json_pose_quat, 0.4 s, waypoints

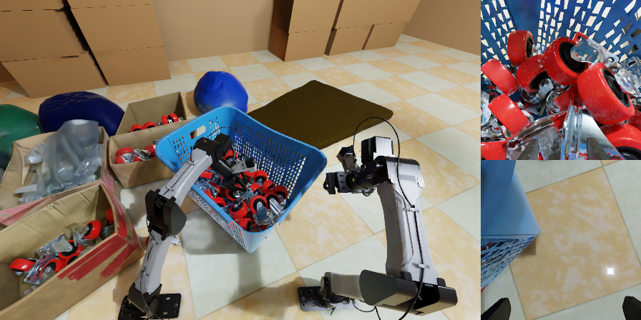R 279 -350 297, 46 2 -89, 1 -100 -2, 92. L 353 -29 207, -23 -68 -69, -97 15 17, 41. Camera -90 13 833, 68 -4 -73, -4 -100 1
{"right": {"position": [0.279, -0.350, 0.297], "rotation": [0.010, -0.971, -0.003, -0.239], "gripper": 0.092}, "left": {"position": [0.353, -0.029, 0.207], "rotation": [0.343, 0.626, -0.674, 0.189], "gripper": 0.041}}

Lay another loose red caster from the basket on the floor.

{"right": {"position": [0.279, -0.351, 0.298]}, "left": {"position": [0.347, -0.042, 0.192], "rotation": [0.345, 0.631, -0.670, 0.184], "gripper": 0.040}}
